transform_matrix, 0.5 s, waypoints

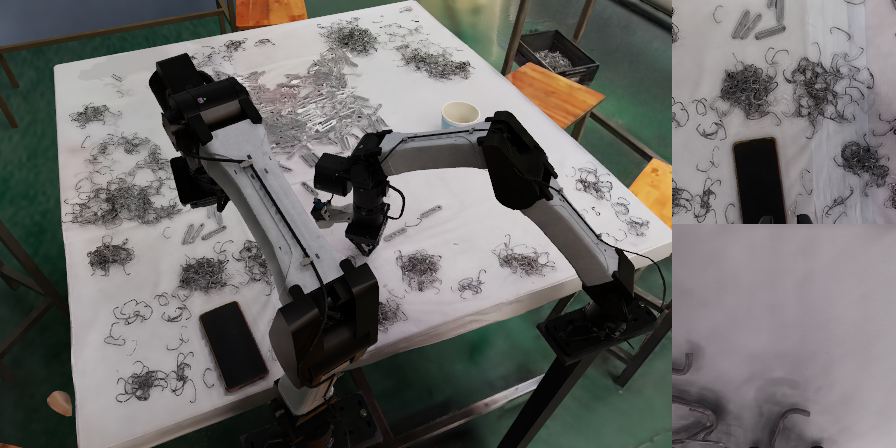R 324 43 13, -2 -3 -100, 76 -66 1, 24. L 272 316 315, 47 -2 -88, -3 -100 1, 12. Camera -293 356 847, 62 -25 -74, -36 -93 0
right matrix: 0.655 0.755 -0.020 0.324 0.755 -0.655 -0.032 0.043 -0.037 0.006 -0.999 0.013; gripper: 0.024
left matrix: 0.883 -0.033 0.468 0.272 -0.026 -0.999 -0.021 0.316 0.468 0.006 -0.884 0.315; gripper: 0.012

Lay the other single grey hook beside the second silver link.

right matrix: 0.646 0.763 -0.014 0.325 0.763 -0.646 -0.015 0.048 -0.020 -0.001 -1.000 0.009; gripper: 0.001
left matrix: 0.883 -0.033 0.467 0.272 -0.026 -0.999 -0.022 0.316 0.468 0.007 -0.884 0.315; gripper: 0.013
